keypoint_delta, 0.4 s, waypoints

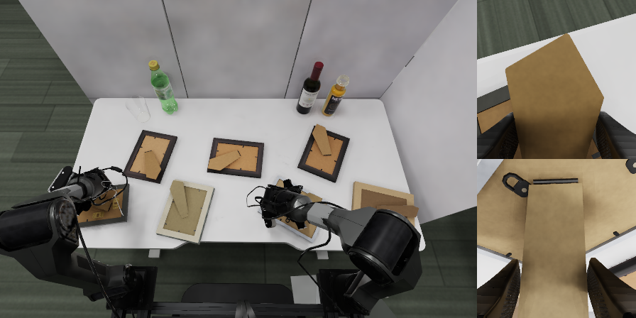R 189 783 222, 48 86 15, -23 -5 97, 49. L -498 787 259, -57 81 12, 26 5 96, 57. Camera 848, -1 90 44, 100 1 0

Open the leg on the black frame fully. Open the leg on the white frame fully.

R497503478512477581519482494 L500500500489498461511501540
